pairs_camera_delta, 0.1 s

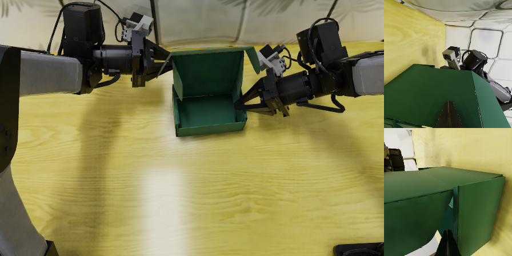R 102 -50 649, -87 23 43, 48 34 81, 0. L -32 -135 622, 98 -3 22, 18 -45 -87, 0. Camera 635, 1 -42 -91

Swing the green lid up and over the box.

R: position x=+9 y=+6 z=-17 rotation rx=+0.7 ry=+1.0 rz=+0.9 | L: position x=+0 y=+2 z=+5 rotation rx=-1.1 ry=-0.4 rz=-0.3
